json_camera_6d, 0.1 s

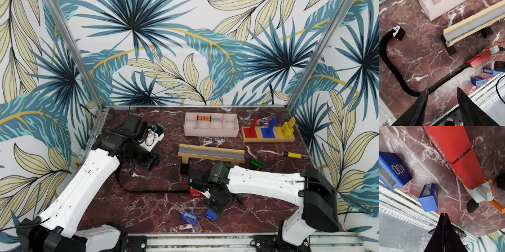R 113 305 752, 11 62 77, 63 -64 43, 0. L -141 125 732, 26 32 91, 83 41 -38, 52. Camera 865, 1 -63 -77
{"right": {"position": [0.113, 0.305, 0.752], "rotation": [-0.765, -0.441, 0.469, 0.634, -0.645, 0.427], "gripper": 0.000}, "left": {"position": [-0.141, 0.125, 0.732], "rotation": [0.497, -0.853, 0.160, 0.828, 0.410, -0.383], "gripper": 0.052}}

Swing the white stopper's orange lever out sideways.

{"right": {"position": [0.117, 0.290, 0.754], "rotation": [-0.666, -0.631, 0.397, 0.746, -0.577, 0.333], "gripper": 0.000}, "left": {"position": [-0.107, 0.128, 0.737], "rotation": [0.545, -0.838, 0.009, 0.737, 0.474, -0.482], "gripper": 0.052}}
